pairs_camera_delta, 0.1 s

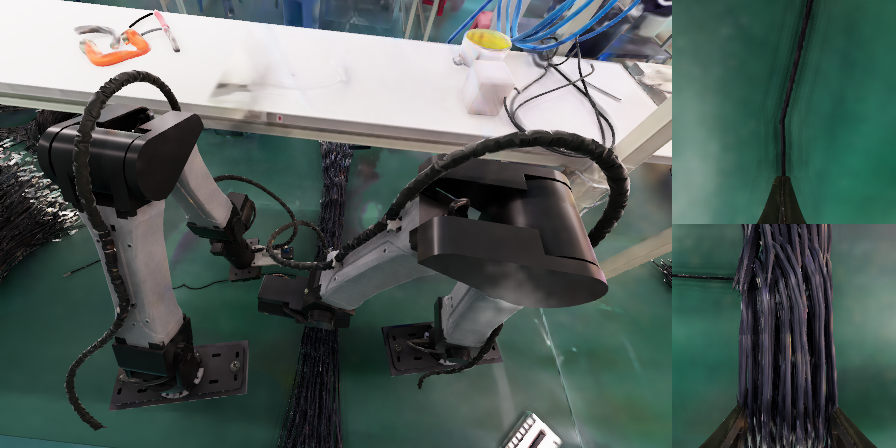R -26 183 615, -4 31 95, 100 9 1, 57. L -200 125 731, 13 53 84, 10 83 -55, 2. Camera 714, 6 -54 -84

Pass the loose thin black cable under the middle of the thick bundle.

R: position x=+0 y=+0 z=+0 grip=-40 | L: position x=+36 y=-7 z=+11 rotation rx=-0.5 ry=-1.9 rz=+1.8 grip=-2
